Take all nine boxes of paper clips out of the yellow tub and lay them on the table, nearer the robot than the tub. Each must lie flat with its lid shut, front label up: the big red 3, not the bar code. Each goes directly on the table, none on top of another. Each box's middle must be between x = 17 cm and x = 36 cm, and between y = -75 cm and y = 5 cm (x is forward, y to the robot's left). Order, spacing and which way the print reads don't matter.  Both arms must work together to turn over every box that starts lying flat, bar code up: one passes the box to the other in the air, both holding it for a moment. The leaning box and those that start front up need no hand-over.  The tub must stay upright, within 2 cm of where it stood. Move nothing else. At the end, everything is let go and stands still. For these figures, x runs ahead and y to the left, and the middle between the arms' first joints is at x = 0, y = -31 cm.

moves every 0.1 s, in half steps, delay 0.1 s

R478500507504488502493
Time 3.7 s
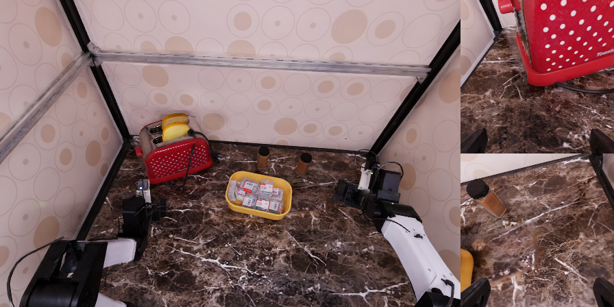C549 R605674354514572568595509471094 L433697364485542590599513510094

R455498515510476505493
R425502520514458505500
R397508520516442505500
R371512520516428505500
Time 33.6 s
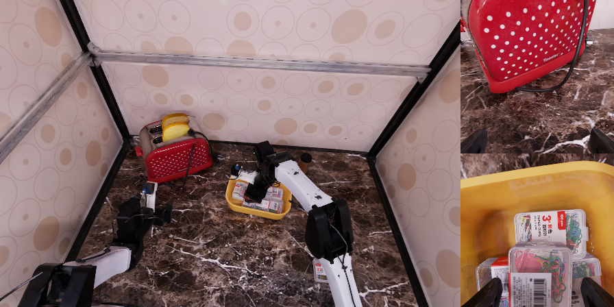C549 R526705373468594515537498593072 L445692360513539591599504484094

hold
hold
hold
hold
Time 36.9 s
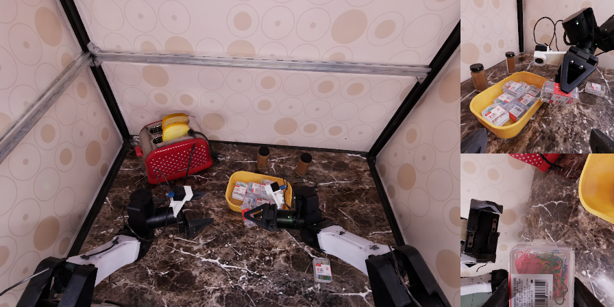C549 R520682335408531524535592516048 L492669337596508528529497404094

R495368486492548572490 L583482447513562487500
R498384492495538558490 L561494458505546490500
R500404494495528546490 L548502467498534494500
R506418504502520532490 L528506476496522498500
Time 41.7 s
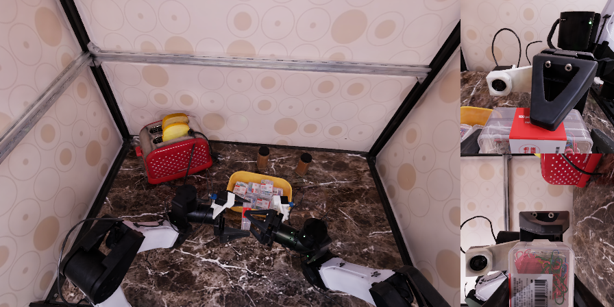C549 R517667328410502544501600499048 L521669328600502493493498400094

hold
hold
hold
hold
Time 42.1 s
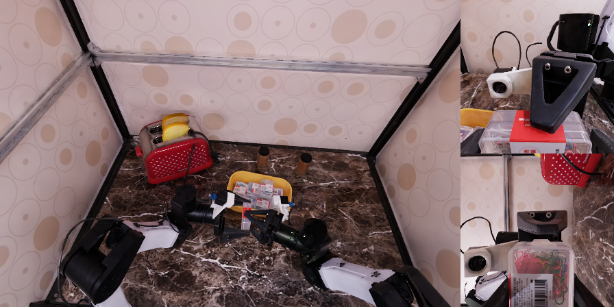C549 R517667328410502544501600499048 L521668328600502493493499400094

L500502500500500502460
L500500500500500502460
L500502500500500502460
L500502498500502502460
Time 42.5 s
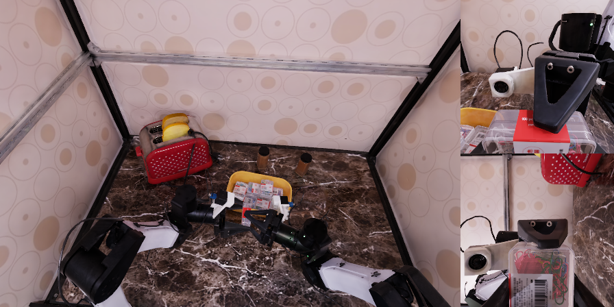C549 R517667328410502544501600498048 L521668328600502494494499400068

L500502498500502502460
L500502498500500502460
hold
hold
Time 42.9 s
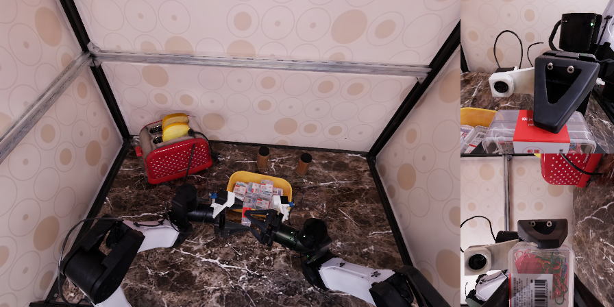C549 R517667328410502544501600498048 L521668328600502493493498400068

hold
hold
R500500498500500498524
R500500500500500498524
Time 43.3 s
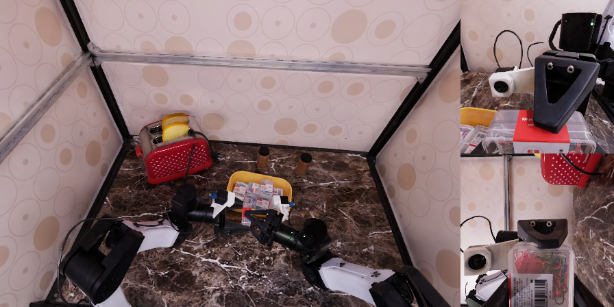C549 R517667328410502544501600498049 L521668328600502493493498400068

R500500498500500498522
R502500498 L498494498
L498490498
L498490498
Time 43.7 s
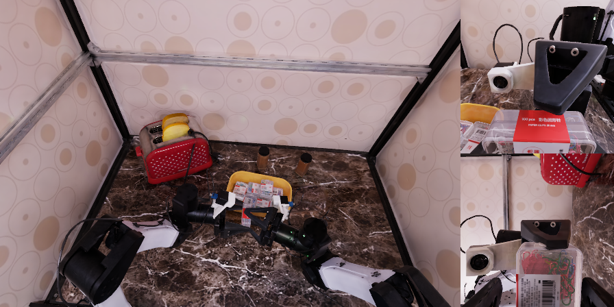C549 R517667328410502544502600498072 L521670329600504494494497400068

L498490498
R511502491500498500500 L500490498
R521504483 L500490498
R533516478494496498500 L480504497494504502490
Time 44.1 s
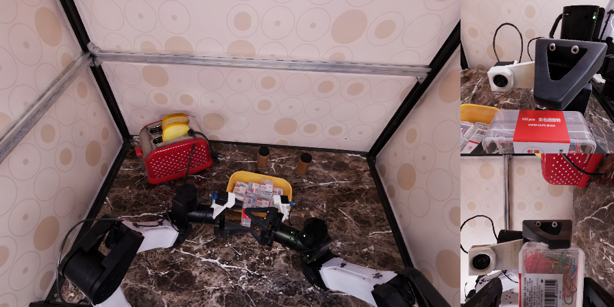C549 R518666328410502544501600499072 L520670328600503494494498400068

R544532475486496495500 L460518494484506505490
R543544489481496483500 L435526488485504519490
R538552498478498473500 L419528485486502531490
R533554522479498455500 L395536474493502556490
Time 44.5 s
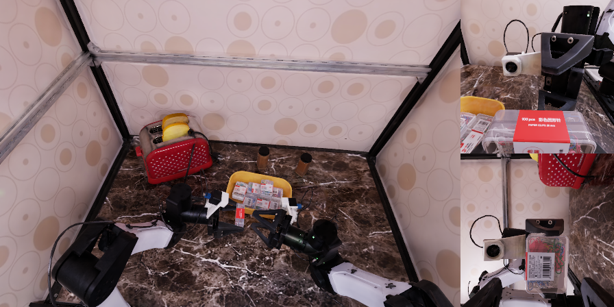C549 R524668326411506545505600496072 L514670329600507495496495400068

R532552542480500441500 L376554465495506576490
R535558558478500427500 L349574453492510596490
R543574557473502416500 L309588436489512616490
R549594553467502408500 L276584420490514628490
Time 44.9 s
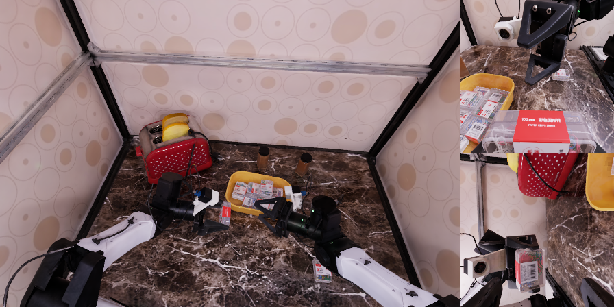C549 R527667335416529546529595494072 L503672331597526499500498400068

R557614550462502402500 L249572403492520638490
R562614542462502402500 L234568398495524644490
R564606538464500404500 L228568396495526646490
R562590536467500408500 L238578396491528644490
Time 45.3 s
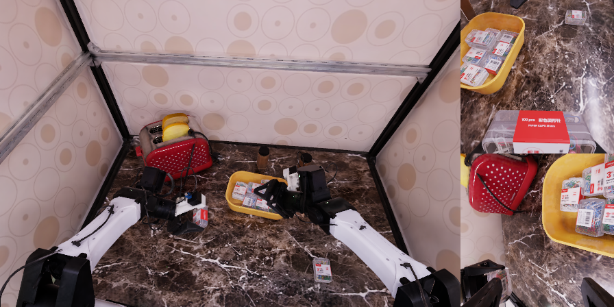C549 R532673349438564545566574485072 L480680332576565508507505400068

R554580535469498412500 L269584404486524631490
R548572531471498418500 L325584419482520607490
R548566529472498424500 L350584437482512593490
R551564525472500428500 L385576451486506569490
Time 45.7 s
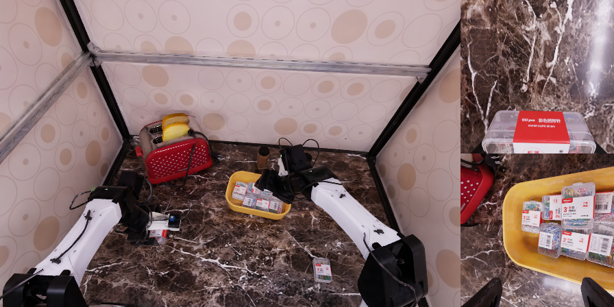C549 R536678360467586539588543481072 L447692324524597508496509400068

R551560523472502430500 L414568469491504550490
R542556527476502436500 L451566481494502528490
R534554526479502443500 L475568486495502512490
R525560524483502457500 L489568485492502504490
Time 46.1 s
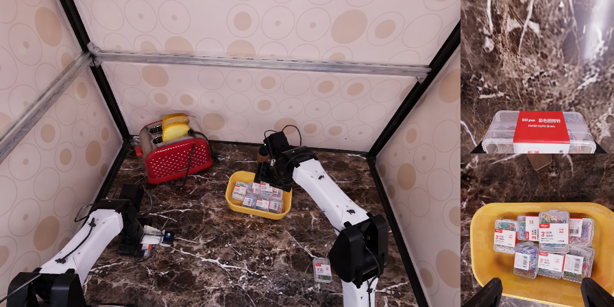C549 R539681369492593535597516480072 L435703320500600506493506400068

R519566523486502469500 L495566484490502501490
R517574513485502479500 L497560478484502499490
R516578507487502485500 L498556470482502499490
R514564499487502489500 L498538470482502499490
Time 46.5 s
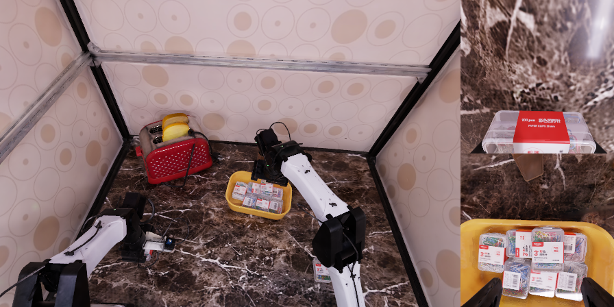C549 R540686375503594533598504480072 L435712319499600507493507400068

R512550497490502491500 L500524472484502499490
R512546495490504493500 L499512476484502499490
R512546495490504493500 L500512474484502499490
R512546493488504493500 L500512470482502499490
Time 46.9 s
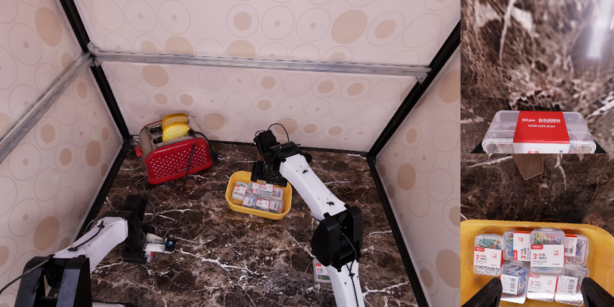C549 R540687375504594533598503481072 L434714319499600507493507401068

R512544493490504493500 L500512470482502499490
R512540493490504493500 L500510470482500499490
R510532495492504496500 L499506476486500499490
R506516498 L501502484492500500490
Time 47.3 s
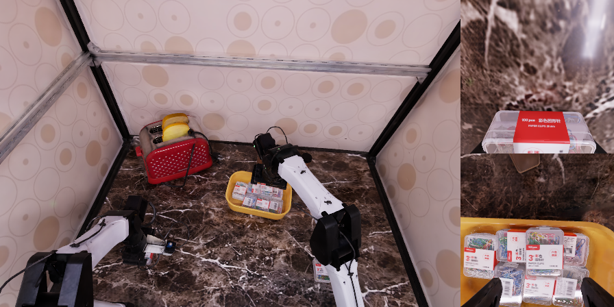C549 R540692374506595530598500481072 L434715317499600502492502400068

R502502498 L500498492
R500496498
R502496498
R502496498
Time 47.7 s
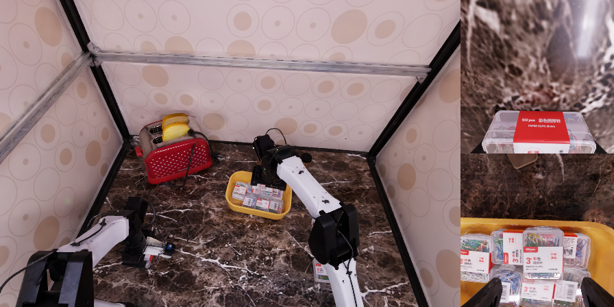C549 R541693374507595529598499480072 L434715315499600499492499400068

R500496498 L502498504
R500496498 L502498504
R500496498 L502498504
R500496498 L502498504
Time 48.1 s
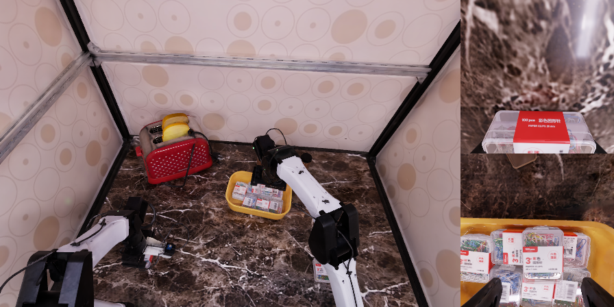C549 R541694374507596528598499480072 L434715315499600499492499400068

R500496500 L502498504
R500494500 L502498504
R500494500 L502498504
R498494502 L502498504
R498494502
R498494502
R500494502
R500494502
R499514510502498500500 L502498502500500498527
R499532516502496500500 L500498502500500500527
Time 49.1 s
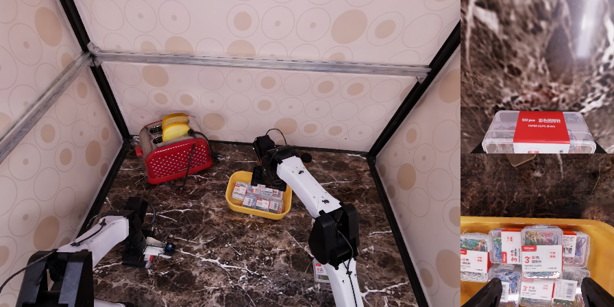C549 R541694374507596528598499480072 L434715315499600499492499400069

R499544518 L500494502500500500524
R501556516 L500492500
R501560512 L500482496
R501560510 L498472492
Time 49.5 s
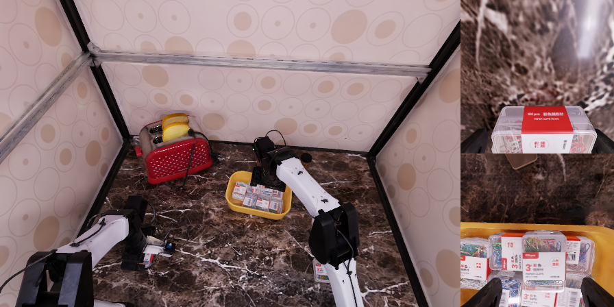C549 R541696375507595530598500479072 L434714316499600500492500400093

R502560506 L499454488
R502556506 L499446486492500500500
R502548504 L499456482490500499500
R502536506 L499464480490500499500
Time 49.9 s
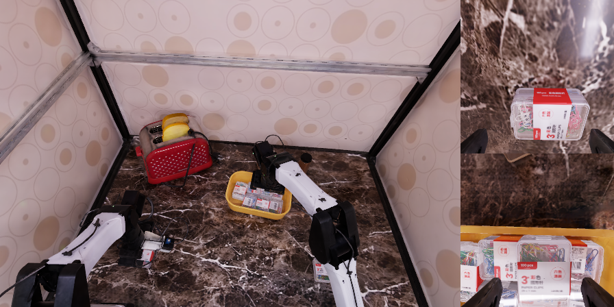C549 R541702375507595529598499480072 L434707318500600503492503400093

R500530506 L499472476488500501500
R502526504 L499470480490500501500
R502526502 L499472486492500502500
R502528502496496498500 L499478486494500502500
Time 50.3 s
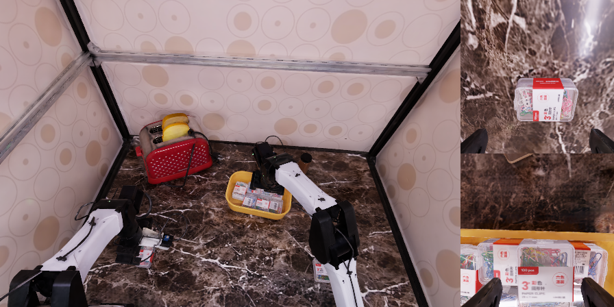C549 R541702376506595530598500480072 L434702318500600502492502400093

R502528500496496498500 L497482486494500502500
R502526500494496498500 L497484486
R502522498 L499482490
R500512498 L499484490
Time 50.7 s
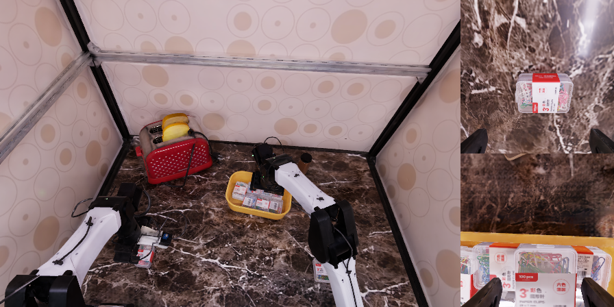C549 R541705376507595529598499481072 L434698317500600501492501400093

L499488490
R498492500 L499494490
R498492500 L499498490
R498492500 L498500492
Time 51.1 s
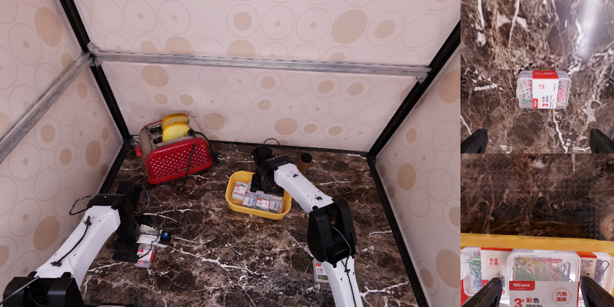C549 R541707376508596528598498482072 L434697317500600501492501400093

R498492500 L498500492
R498492500 L498500492
R498492502 L498500494
R498492502 L498500496
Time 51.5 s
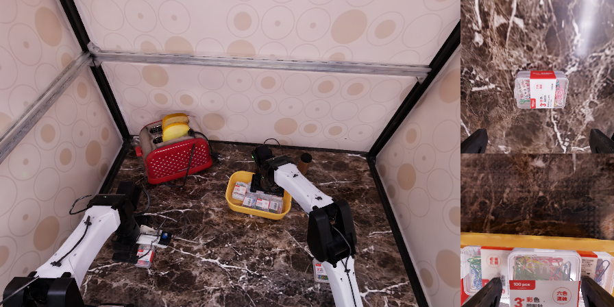C549 R541707376507596528598498482072 L434697317500600500492500400093

R498492502
R498494502
R500494502
R500494502
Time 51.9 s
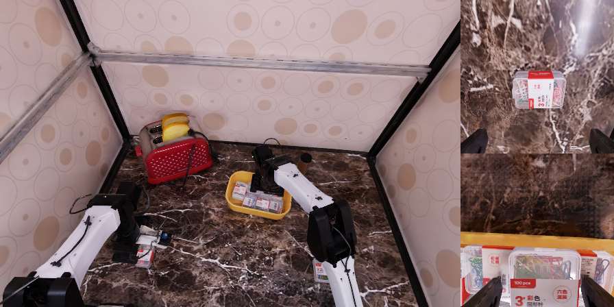C549 R541707376507596528598498482072 L434696316499600499492499400093

R500496502
R500496502
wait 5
R500498500502500500460
R500498500502500500460
R500498500502500500460
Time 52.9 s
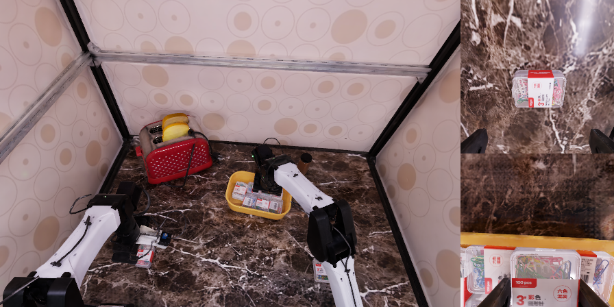C549 R541706376507596528598498482051 L434696316499600499492499400093

R500500500500500500460
R500500500500500500460
R500500500500500500460
R502488492
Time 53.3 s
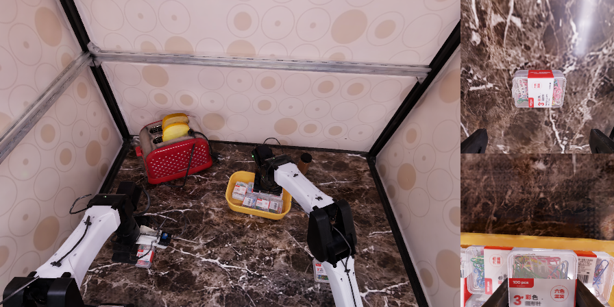C549 R541706376507596528598498482049 L434696316499600499492499400093

R505476486496500498490
R505458484
R503438486
R509418489502504500490
R515406489506508500490
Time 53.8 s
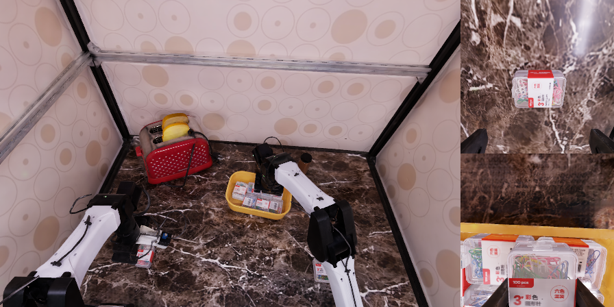C549 R542703374508596526598497482049 L434696316499600499492499400093

R540408464506524500490
R565412446508540500490
R593428419506554498490
R608446408506562498490
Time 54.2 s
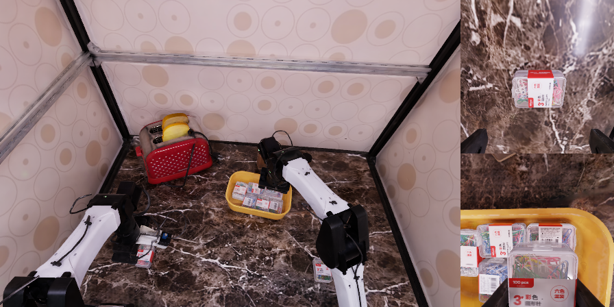C549 R546691368509596527596499472049 L434696316499600499492499400093

R618472399504570496490
R621488395504574496490
R623498389504576496490
R625498385504576496490
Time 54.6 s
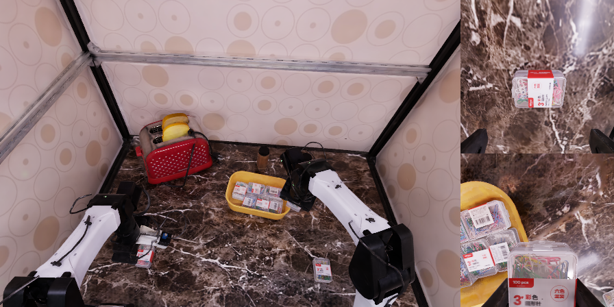C549 R564687350517596521582498443049 L434696316499600499492499400093

R625496383504576496490
R625494383504576494490
R625496385504576494490
R623500383502574494490
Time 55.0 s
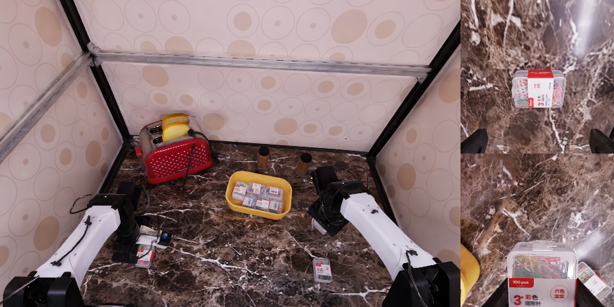C549 R583686331522596514555500417049 L434696316499600499492499400093

R619512391502572494490
R610522400502566492490
R595552416500562492490
R586574429502560492490
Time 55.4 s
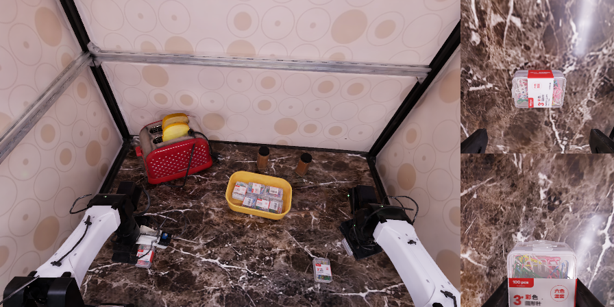C549 R602688314526596508520502402049 L434696316499600499492499400093

R567584448502550494490
R554582463502540492490
R535570488504522492490
R522566497502512492490
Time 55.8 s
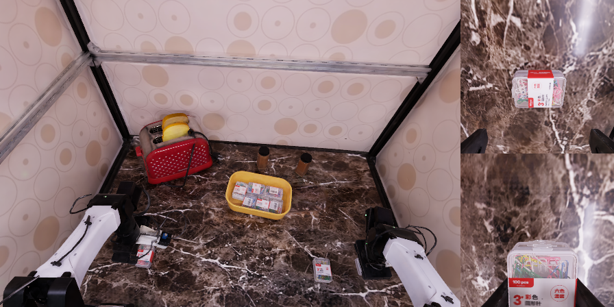C549 R611702304527596500494502400049 L434696316499600499492499400093

R512562495494506494490
R507556486490504495490
R507538486490504495490
R507522488492504496490
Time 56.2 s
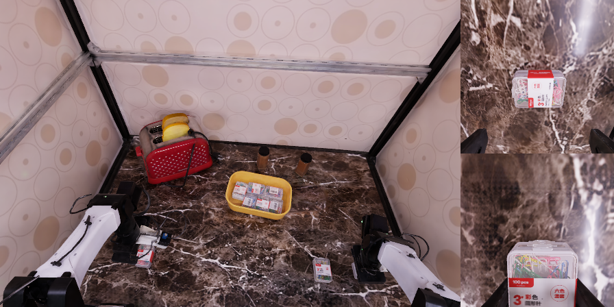C549 R612711304527596499492502400049 L434696316499600499492499400093

R509510490494502496490
R507508488492502496490
R507508486490502495490
R505508484490502495490
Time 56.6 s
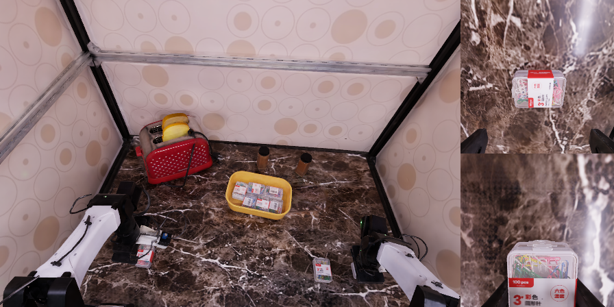C549 R612711305527596500492503400049 L434696316499600499492499400093

R505508484490502495490
R503506488492502498490
R503504490
R500502492
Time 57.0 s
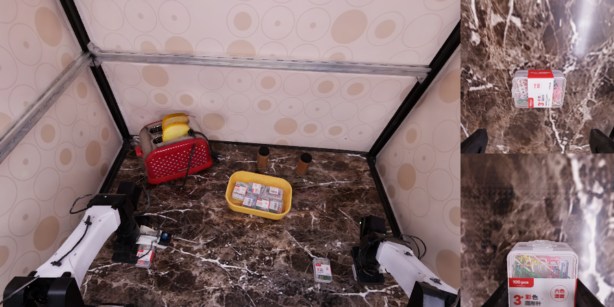C549 R613712303529596497491500400049 L434696316499600499492499400093

R498500496
hold
hold
hold
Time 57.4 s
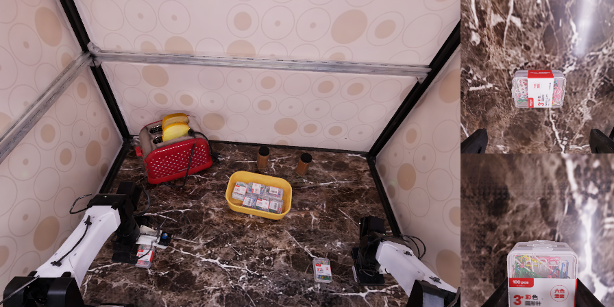C549 R613713303529596496491498400049 L434696316499600499492499400093

hold
hold
R500498500502500500527
R500498500500500500527
R498494498500500500524
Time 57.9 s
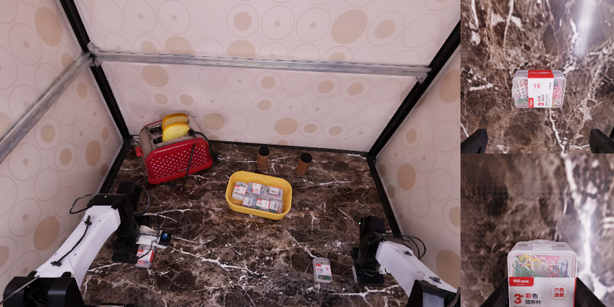C549 R613713302529596495491498400062 L434696316499600499492499400093

R496492494498500502500
R496480492
R494468492496500502500
R492448502
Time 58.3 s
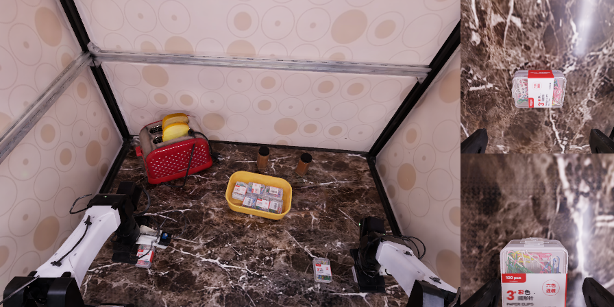C549 R612712301528596492491495401074 L434696316499600499492499400093

R491432510
R480428527508484496500
R468432534510468497500
R451438545510448497500
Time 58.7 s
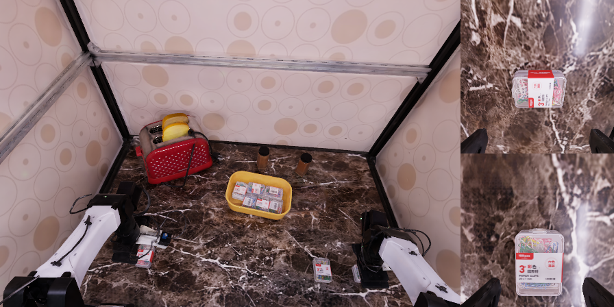C549 R610704303529596495493497400074 L434696316499600499492499400093

R443440557510432497500
R434438566512422497500
R430436570512416497500
R425434576514414497500
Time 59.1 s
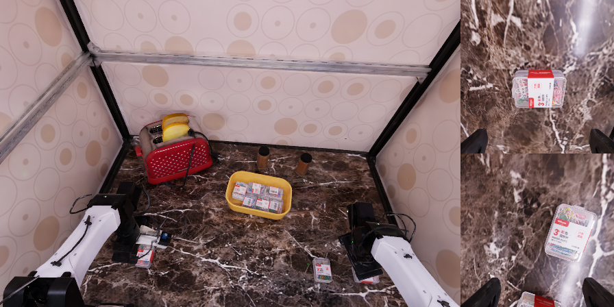C549 R601696310530595509525501403074 L434696316499600499492499400093

R421436579516412497500
R415448583516412499500
R409458587518410499500
R402468592518408501500
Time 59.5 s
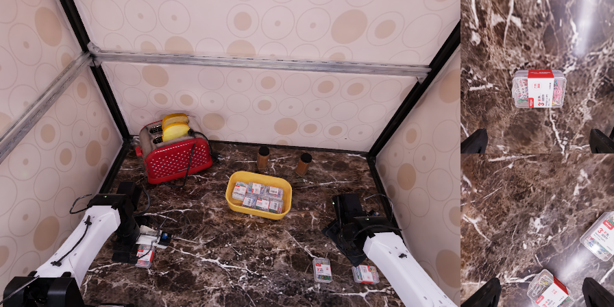C549 R591689319526593524562503422074 L434696316499600499492499400093

R398478596518408501500
R394484596518406501500
R392482596518406503500
R388478595520404503500
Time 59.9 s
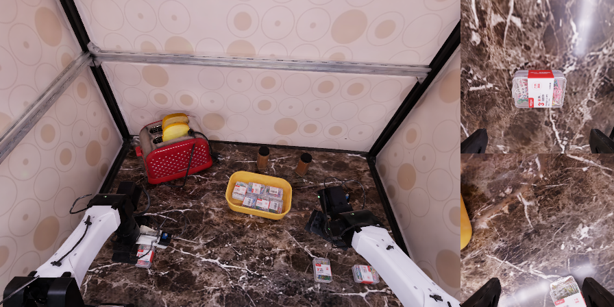C549 R579688328515592535589503454074 L434696316499600499492499400093

R386476595520404503500
R384478591520402505500
R384478589520402505500
R385478585520402505500
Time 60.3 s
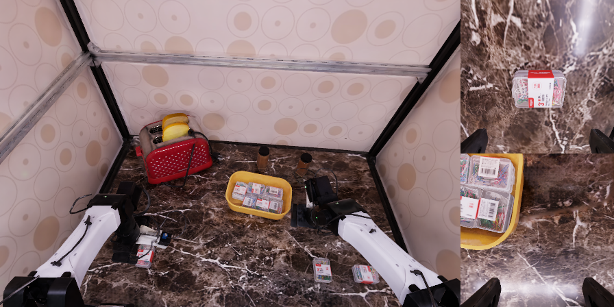C549 R566689339500591540600502495074 L434696316499600499492499400093

R383476583520400505500
R383478579518400505500
R383478575516400507500
R386482567514400507500
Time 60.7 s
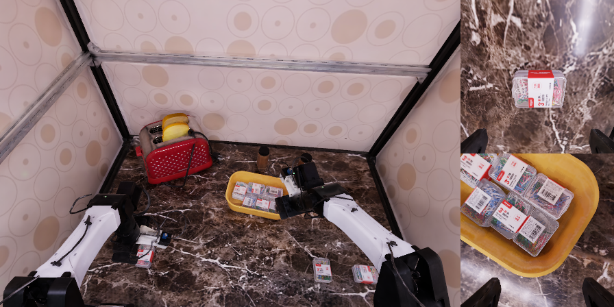C549 R554689351484590540593500537074 L434696316499600499492499400093

R386486559512398507500
R391488552510400507500
R393490546508402504500
R401490540510412505500
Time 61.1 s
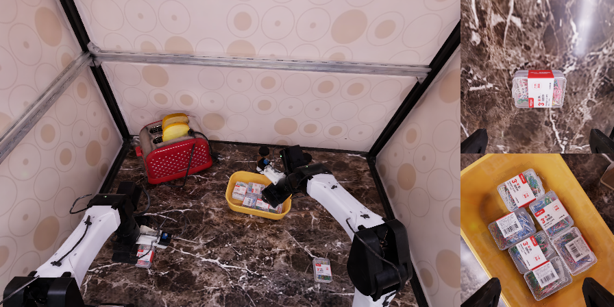C549 R542688364470589533569496572074 L434696316499600499492499400093

R410490537510418507500
R422500529510436507500
R430508528511450509500
R441522510506466508500
